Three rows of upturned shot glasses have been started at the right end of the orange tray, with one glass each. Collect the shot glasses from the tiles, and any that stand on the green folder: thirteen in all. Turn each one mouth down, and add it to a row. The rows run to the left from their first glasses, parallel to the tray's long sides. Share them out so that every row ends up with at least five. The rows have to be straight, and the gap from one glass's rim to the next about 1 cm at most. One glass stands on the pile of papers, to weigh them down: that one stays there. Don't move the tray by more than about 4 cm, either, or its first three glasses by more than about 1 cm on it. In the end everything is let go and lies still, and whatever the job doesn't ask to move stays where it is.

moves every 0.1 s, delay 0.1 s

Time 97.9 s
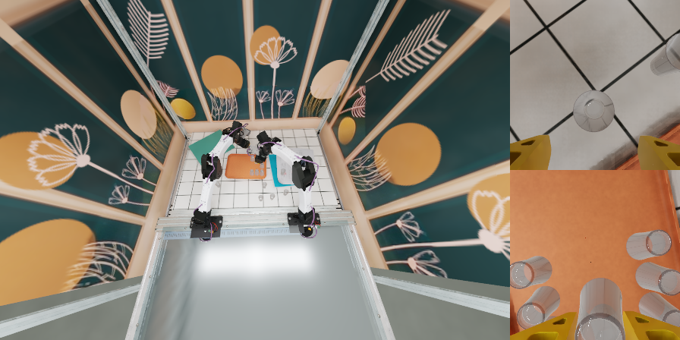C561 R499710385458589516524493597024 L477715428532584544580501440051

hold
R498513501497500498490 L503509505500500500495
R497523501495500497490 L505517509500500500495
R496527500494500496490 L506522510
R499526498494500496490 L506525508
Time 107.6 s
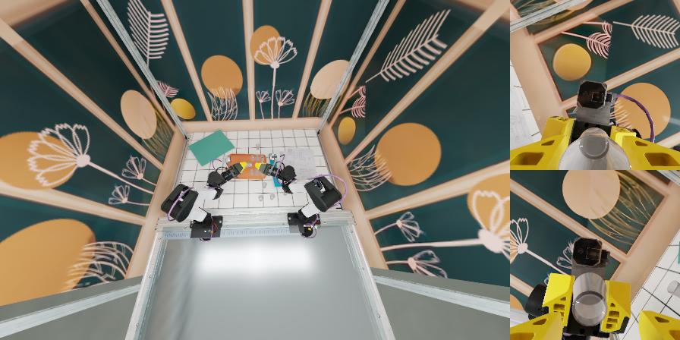C561 R498677355408480534503582556043 L484676357584477550500409458032

hold
hold
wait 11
R492502500500498499509
R486502500500497499509
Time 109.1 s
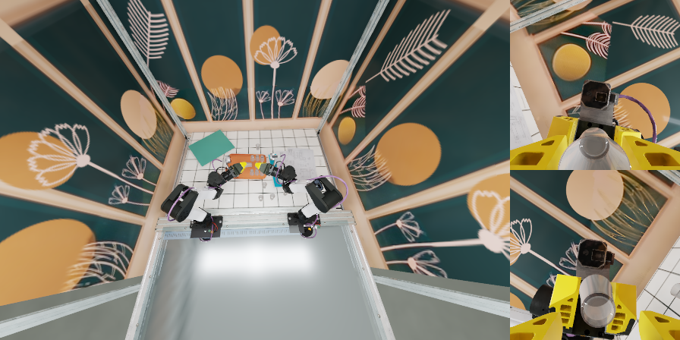C561 R498676355408479534503582557045 L484676357584477550500409458032

R483502501500496499505
R481502502500496499500
R482503505500497499500
R483504505500497499500
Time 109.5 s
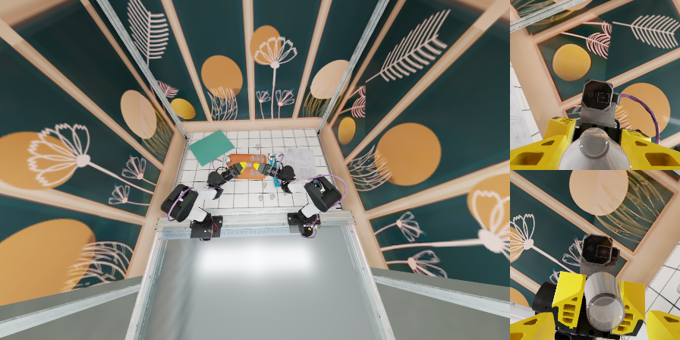C561 R495675354407479531501582558051 L484676357584477550500409458032

R485503505
R486503505500498499500
R486502504
R485503505500498499500
